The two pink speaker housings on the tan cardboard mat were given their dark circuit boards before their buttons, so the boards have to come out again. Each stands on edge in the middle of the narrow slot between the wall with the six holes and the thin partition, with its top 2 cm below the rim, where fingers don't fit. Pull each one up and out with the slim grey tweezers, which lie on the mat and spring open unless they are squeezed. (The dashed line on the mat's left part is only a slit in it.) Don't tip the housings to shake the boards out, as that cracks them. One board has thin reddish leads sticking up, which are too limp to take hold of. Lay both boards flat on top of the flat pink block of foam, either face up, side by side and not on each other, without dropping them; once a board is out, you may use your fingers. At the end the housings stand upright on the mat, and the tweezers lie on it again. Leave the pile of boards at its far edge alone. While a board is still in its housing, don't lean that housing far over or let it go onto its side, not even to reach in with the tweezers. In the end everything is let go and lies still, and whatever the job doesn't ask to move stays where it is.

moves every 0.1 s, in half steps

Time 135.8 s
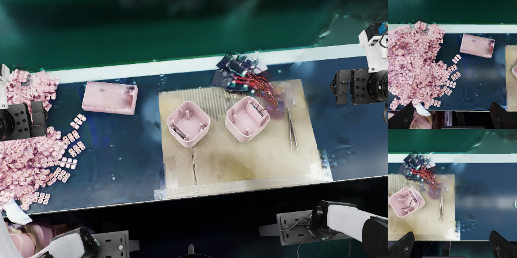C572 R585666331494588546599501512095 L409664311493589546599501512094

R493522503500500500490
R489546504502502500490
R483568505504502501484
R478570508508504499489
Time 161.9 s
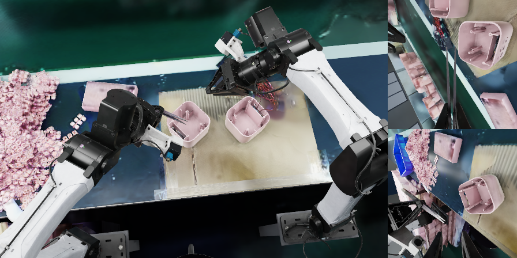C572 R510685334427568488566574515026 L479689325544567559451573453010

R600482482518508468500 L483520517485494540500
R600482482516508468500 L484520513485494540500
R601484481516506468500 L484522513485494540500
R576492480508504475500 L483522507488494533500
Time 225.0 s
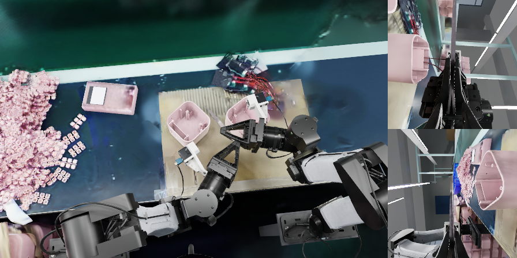C572 R515701315401504516504600499007 L526701307550502587496400505025

hold
hold
R500500500500500500491
R500500500500500500491
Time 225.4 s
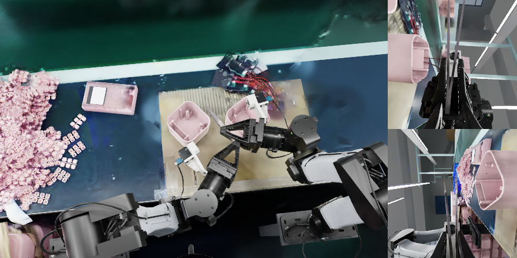C572 R515701315401504516504600499013 L526701307550502587496400505025

R500500500500500500495
hold
hold
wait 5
L500500500500500500495
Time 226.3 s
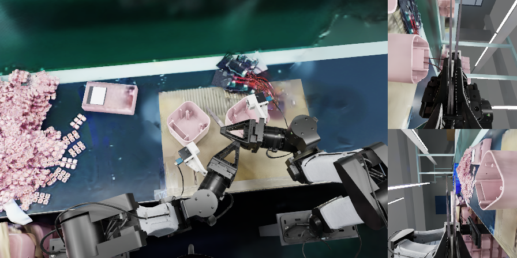C572 R515701315401504516504600499010 L526701307550502587496400505025

L500500500500500500495
L500500500500500500494
L500500500500500500494
L500500500500500500494
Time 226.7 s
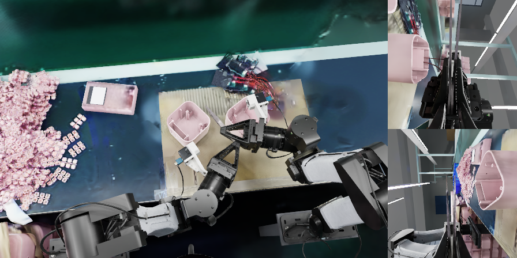C572 R515701315401504516504600499010 L526701307550502587496400505017

L500500500500500500494
L500500500500500500494
L500500500500500500495
L500500500500500500495
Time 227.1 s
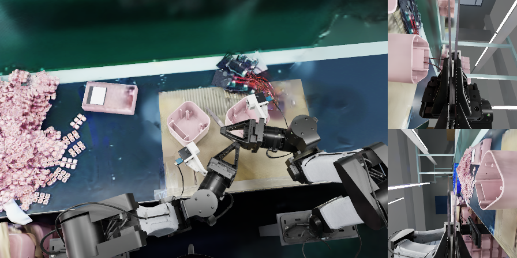C572 R515701315401504516504600499010 L526701307550502587496400505008

L500500500500500500495
L500500500500500500495
L500500500500500500495
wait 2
L500500500500500500507
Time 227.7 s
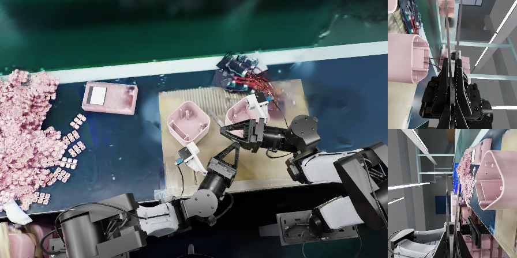C572 R515701315401504516504600499011 L526701307550502587496400505005

hold
R498500502
R495500505
R492500509
R490500510
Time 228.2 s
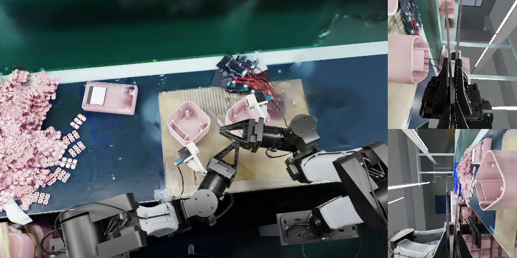C572 R515701315401504515504600499011 L526701307549502587496400505006

R490500512
R494500511
R496500510 L505500497
R497500508 L507500495
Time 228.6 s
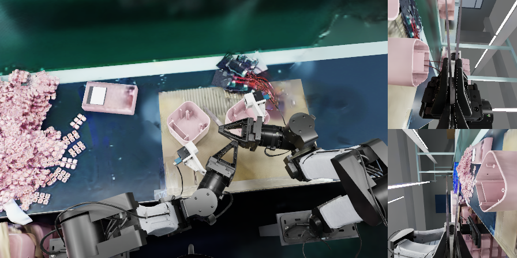C572 R514701316401504514504600499011 L525701308548502588496400505006

R497500508 L507500495
R497500508 L507500495500504500521
R499500508 L507500495500504500521
R499498506 L503498496500502500513
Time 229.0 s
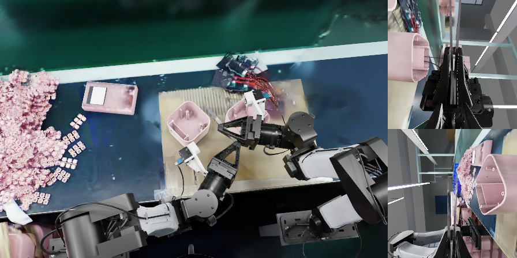C572 R514701317401504516504600500010 L527701306551503586496400505025

L495500503
L493500507
R501500496 L493500507
R501500496 L493500507
L493498505
L495500503
L496500501
hold
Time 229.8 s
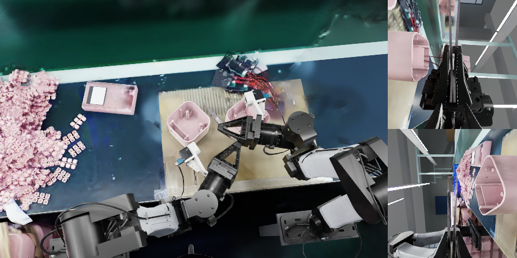C572 R514701317401504516504600499010 L526701306551503586496400505025

hold
hold
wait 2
R503498494
R503498492
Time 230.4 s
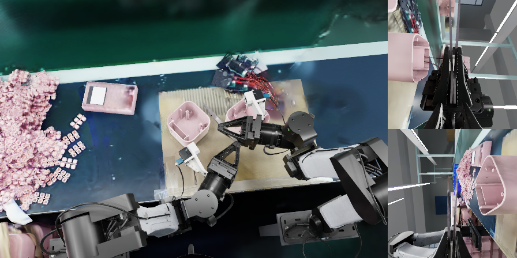C572 R514701317401504516504600500010 L526701306550503586496400505025

R508500487
R511504484
R511506486
R508502491
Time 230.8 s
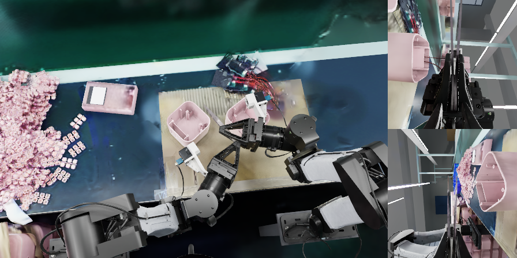C572 R515701316401504516504600500010 L526701306550503586496400505025

R505502495
R503504494 L500500500500502500495
R503504494 L500500500500502500495
R505504497 L500500500500502500494
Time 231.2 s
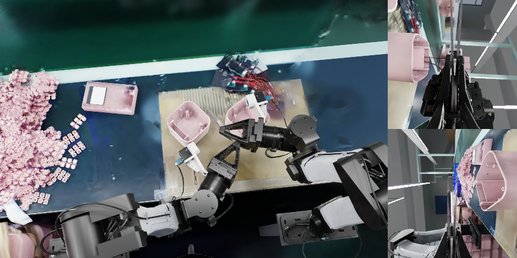C572 R515701315401504516504600500010 L526701306550503586496400505021

R505504497 L500500500500500500494
R502502498 L500500500500500500494
L500500500500500500494
L500500500500500500494
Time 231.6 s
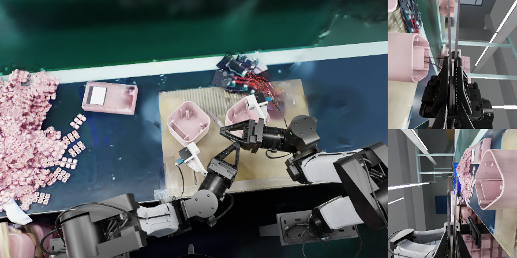C572 R515701315401504516504600499010 L526701306550502586496400505012

L500500500500500500495
L500500500500500500495
L500500500500500500495
L500500500500500500495
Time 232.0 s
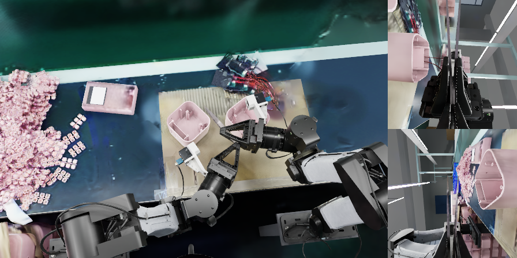C572 R515701315401504515504600499011 L526701306550502586496400505006

L500500500500500500495
hold
hold
L500500500500500500507
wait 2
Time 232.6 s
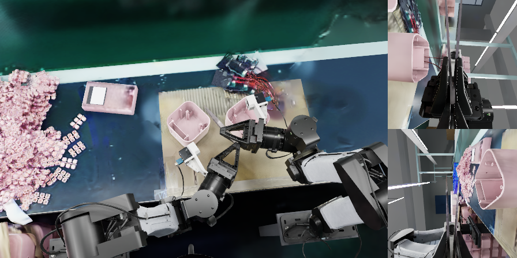C572 R515701315401504515504600499011 L526701306550502586496400505006

hold
R498500502
hold
R495500505
R492500511
R489500514
R489498518
R491498519
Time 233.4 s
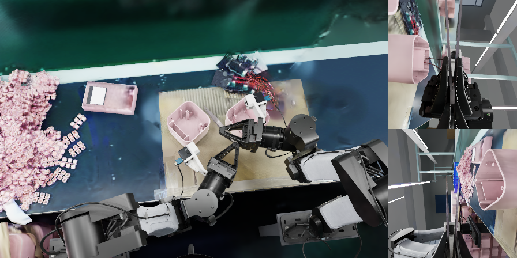C572 R515701315401504514504600499011 L526701307550503587496400505006

R493498517
R493498515
R493498515
R493498515 L500498498500502500521
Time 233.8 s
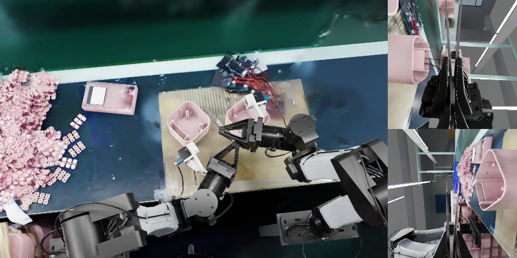C572 R514701315401504514504600500011 L526701307550503587496400505009

R493498515 L500500500500502500521
R496500511 L500500498500502500513
R497506506 L500498498
R500508502
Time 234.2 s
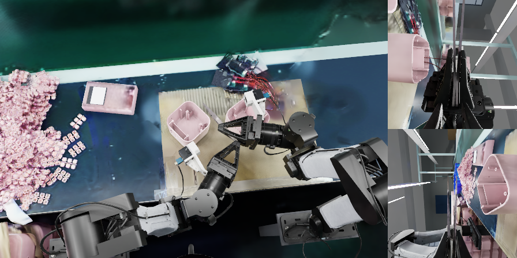C572 R514701317401503515503600500010 L526701307550503586496400505025

R500506500
hold
hold
hold
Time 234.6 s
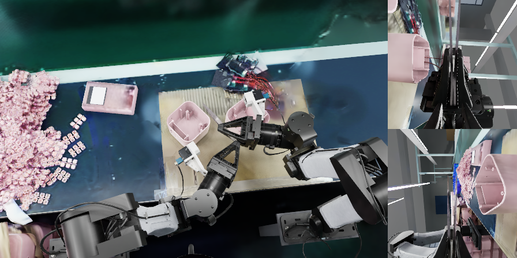C572 R514701317401504516504600499010 L526701307550503586496400505025

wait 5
R503498496
R503498494
R508498489
R511498486
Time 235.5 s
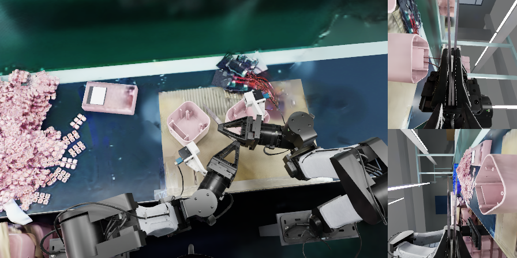C572 R514701317401504516504600499010 L526701307551502586496400505025

R513498484
R510498490
R507498493
R505500495 L500502502500498500495
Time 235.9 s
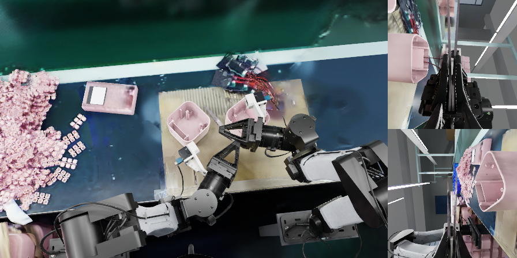C572 R514701316401504516504600499010 L526701307551502586496400505025

R505500495 L500502502500498500495
R507500495 L500502502500498500494
R505498495 L500502502500498500494
R503496496 L500502502500500500494
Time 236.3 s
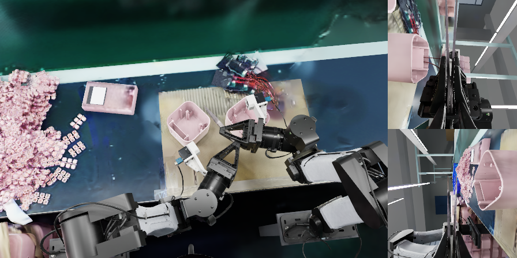C572 R515702315401504516504600499010 L526701307551502586496400505017

R501496496 L500502500500500500494
L500502500500500500494
L500502500500500500495
L500502500500500500495
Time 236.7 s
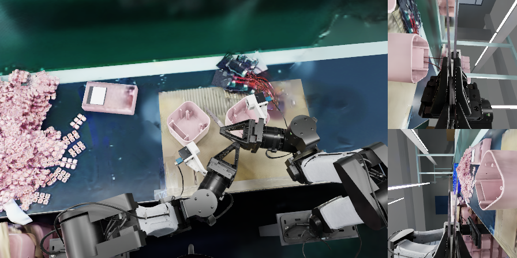C572 R515701315401504516504600499010 L526701306551502586496400505008

L500502500500500500495
L500502500500500500495
L500502500500500500495
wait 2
L500502500500500500507
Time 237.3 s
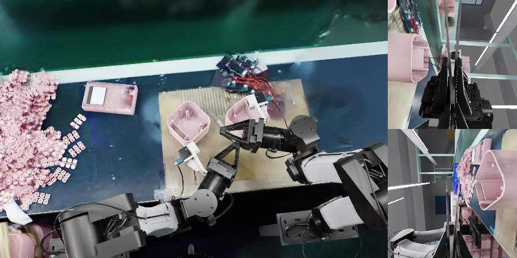C572 R515701315401504516504600499011 L526701306551502586496400505005

hold
hold
hold
R500500498500498500511
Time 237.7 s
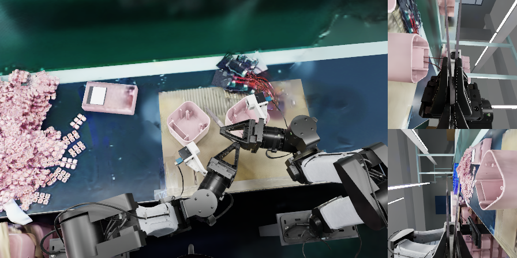C572 R515701315401504516504600499013 L526701306551502586496400505006

R500500498500498500511
R500500502500500500507
R501500506
R501500508
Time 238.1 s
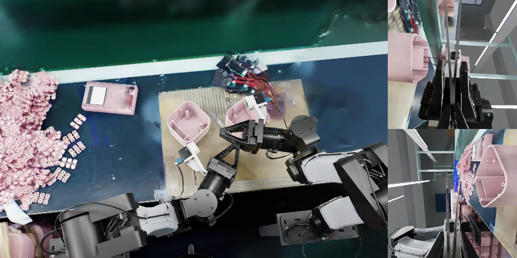C572 R515701314401504513504600499022 L526701306551502586495400505006

R501500508
R498500510
R496500513
R493500517
R488500520
R488500522
R491498519
R494498513
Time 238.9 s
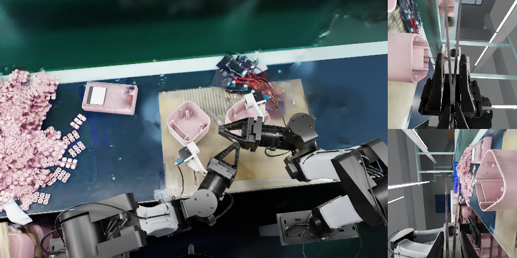C572 R514701316401504514504600499022 L526701306551502586495400505006

R496498511502502500479
R496498511500502500479
R496498510500502500492 L500500500500500500507
R496498510502502500495 L500496500500500500507
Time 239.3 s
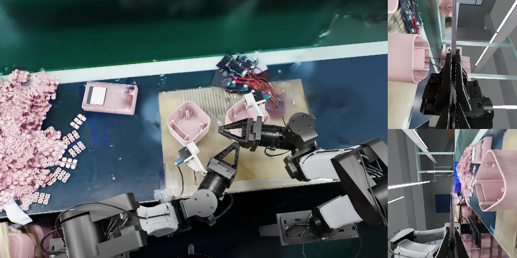C572 R514701316401504514504600499007 L526701307550503586496400505008

R496498510502502500495
R497498508502504500495
R499498506
R501498506 L502498498
R501498506 L502498498
R501498506 L502498498
R501498504 L502498498
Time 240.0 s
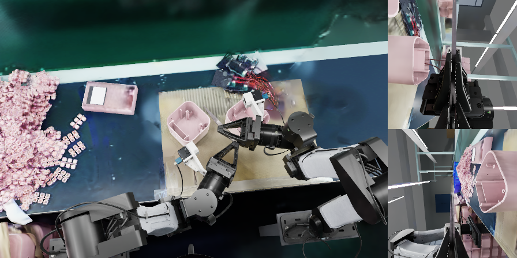C572 R514701316401504514504600499007 L525701307549503587496400505009

R501498504 L502498498
R501498504 L502498498
L503498496
L505498497
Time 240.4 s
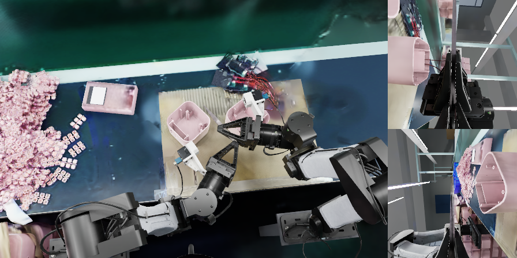C572 R513701316401504515504600499006 L525701307549503587496400505009

L505496497
L505498497
L505498497
L505498497
L505498497
L505498497
L505498497
L505498497
L505498497
L505498497
L504498499
L504498499
L504498499
L502498498
L504498499
L504498499
L502498498500502498518
L502498498500502498518
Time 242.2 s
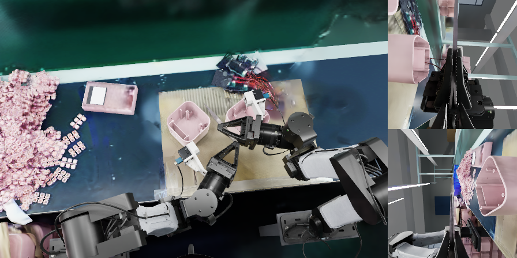C572 R514701318402504518504600501006 L527701306552503585496400506020

R499502494 L500498502500498498512
R496504485494490499495 L485498518500490498500
R497506483494488499495 L481498519500488498500
R496506485494490499495 L481500519500488500500
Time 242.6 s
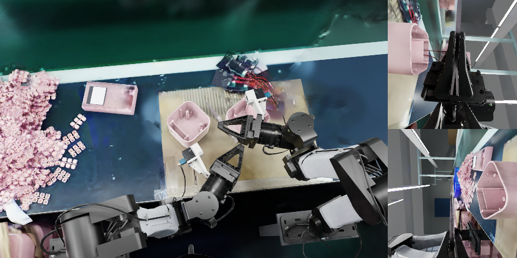C572 R514700318402503519504600502006 L528701305554503584496400506026

R498506488494490499514 L483500515500490500500
R498506489494494499500 L486502510500492500500
R499506494494496499500 L491502505
R498506498494498499491 L496500501
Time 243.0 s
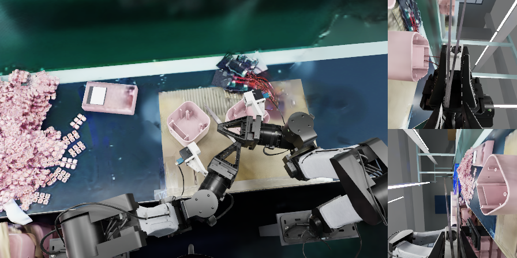C572 R513701317401503515504600501017 L527701306551503586496400506026

R500504500496500499491
R500502502498500500495
hold
hold
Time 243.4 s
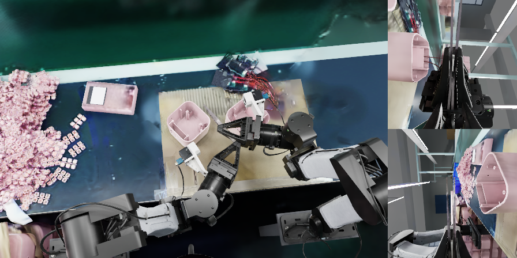C572 R513701316401504515504600500010 L526701306551503586496400505026

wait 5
L489502492
L478502484
R502502500501498492500 L458502471
R502502500502494486500 L446498458
R509500497507488473500 L433496452498504512500
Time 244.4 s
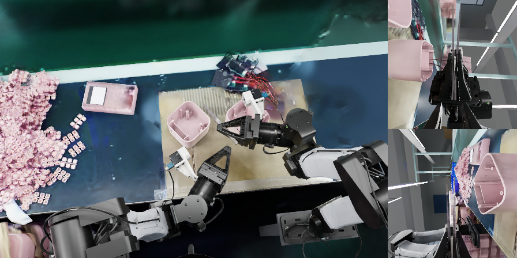C572 R513701317401507514507600500010 L519702302551504586498400506026

R515498494511482461500 L429492451494506525500
R526506488508476453500 L421492462489508539500
R536522480503474446500 L419506466485510550500
R534544469494478454500 L443538476485510550500
